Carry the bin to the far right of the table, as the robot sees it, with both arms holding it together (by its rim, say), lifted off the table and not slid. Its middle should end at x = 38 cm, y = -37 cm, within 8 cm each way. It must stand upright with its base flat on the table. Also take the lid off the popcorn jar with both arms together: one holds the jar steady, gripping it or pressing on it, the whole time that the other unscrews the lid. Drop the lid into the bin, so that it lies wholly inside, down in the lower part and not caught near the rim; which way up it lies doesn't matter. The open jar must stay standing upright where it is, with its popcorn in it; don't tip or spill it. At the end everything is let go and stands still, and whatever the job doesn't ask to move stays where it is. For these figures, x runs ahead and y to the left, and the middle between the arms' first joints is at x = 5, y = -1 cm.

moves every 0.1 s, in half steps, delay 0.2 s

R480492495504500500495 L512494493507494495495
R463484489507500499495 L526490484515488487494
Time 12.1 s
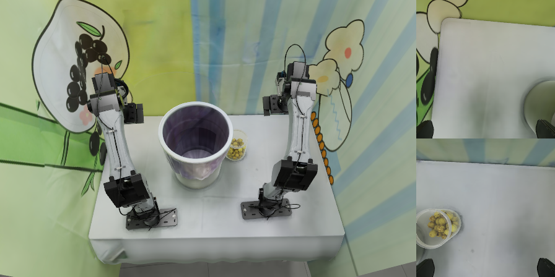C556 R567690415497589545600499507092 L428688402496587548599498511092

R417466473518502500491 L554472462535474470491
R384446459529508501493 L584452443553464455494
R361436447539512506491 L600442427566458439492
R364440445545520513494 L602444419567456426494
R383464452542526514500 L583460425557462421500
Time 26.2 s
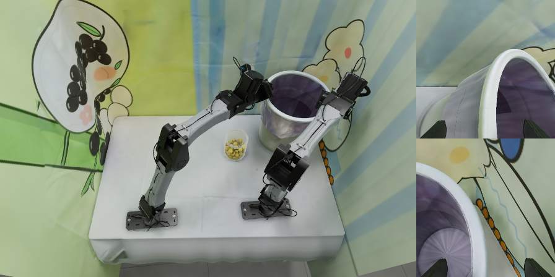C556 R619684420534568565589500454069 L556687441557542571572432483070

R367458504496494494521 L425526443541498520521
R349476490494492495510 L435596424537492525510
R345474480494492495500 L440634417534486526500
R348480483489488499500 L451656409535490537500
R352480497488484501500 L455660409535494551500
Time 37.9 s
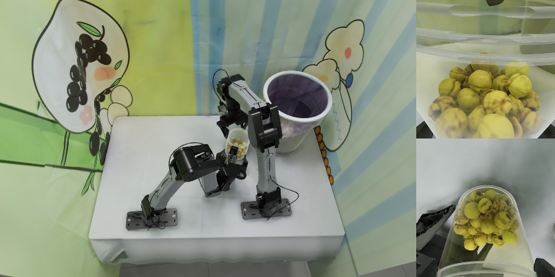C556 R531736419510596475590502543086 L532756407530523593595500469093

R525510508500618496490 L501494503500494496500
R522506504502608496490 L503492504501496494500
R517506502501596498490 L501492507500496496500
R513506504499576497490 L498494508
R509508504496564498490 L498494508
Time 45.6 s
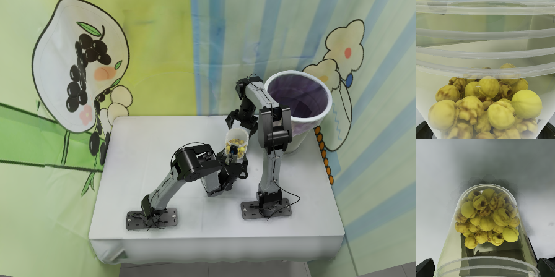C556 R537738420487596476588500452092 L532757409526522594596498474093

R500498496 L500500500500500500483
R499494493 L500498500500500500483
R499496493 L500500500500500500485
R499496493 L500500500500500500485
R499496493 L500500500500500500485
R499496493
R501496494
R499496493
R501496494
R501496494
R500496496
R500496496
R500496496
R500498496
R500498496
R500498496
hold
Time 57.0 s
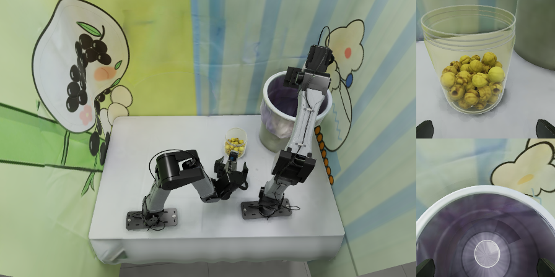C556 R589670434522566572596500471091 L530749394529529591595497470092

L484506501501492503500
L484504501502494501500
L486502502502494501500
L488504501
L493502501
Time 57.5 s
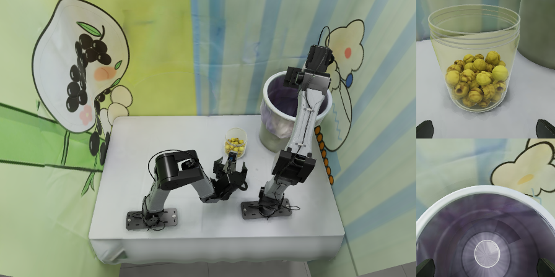C556 R589670434522566572596500471091 L529750393528530591596497472092

L496504500
L496504498
L498504499
L499504497
hold
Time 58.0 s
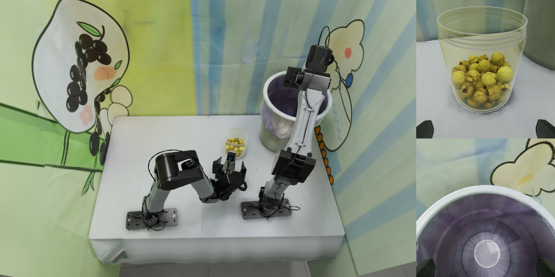C556 R589670434522566572596500471091 L527750394526529592597498474092

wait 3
R495500484
R490498466
R480494437
R473490413
R470488403
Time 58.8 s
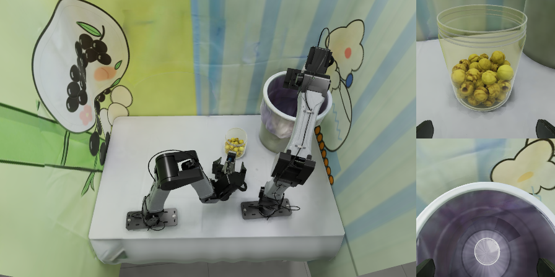C556 R588670431522566571596500471091 L527750393526529592596498474092

R470490403
R477496424
R483502445
R493508474
R499514493493500501500
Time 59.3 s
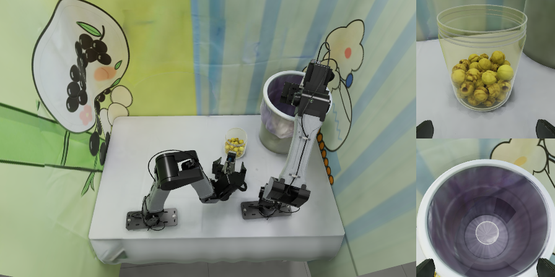C556 R582666412522564573596500471091 L527750393526529592596498474092

R501514503493500501500
R503514504495500502500
R502512505
R502512505
R502510505
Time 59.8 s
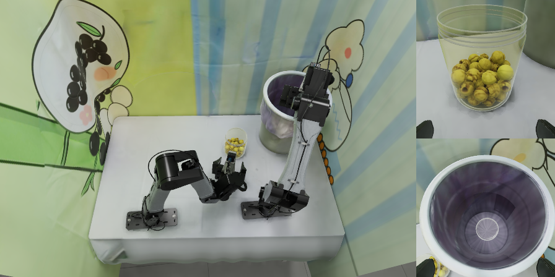C556 R581666409522565573596500471091 L527750393526529592596498474092

R503508504
R502504501
hold
hold
hold
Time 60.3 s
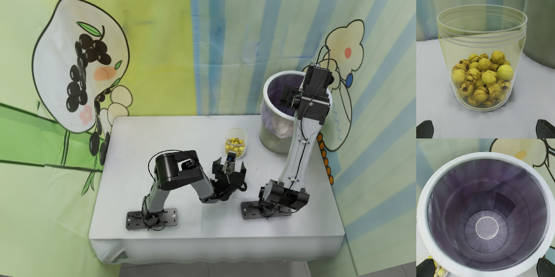C556 R582668409522566572596500470091 L527750393526529592596498474092

hold
hold
hold
hold
hold
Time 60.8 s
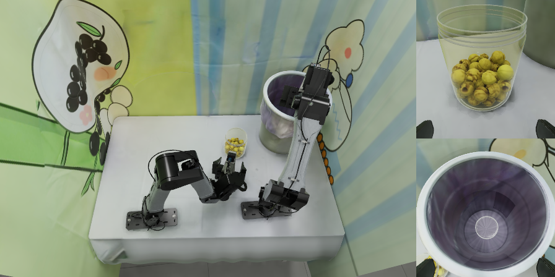C556 R582668409522566571595500470091 L527750393526529592596498474092

hold
hold
hold
hold
hold
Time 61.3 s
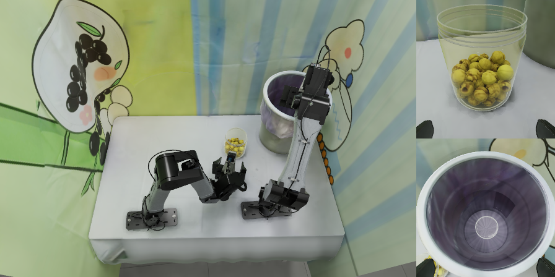C556 R582668409522566571595500470091 L527750393526529592596498474092

done
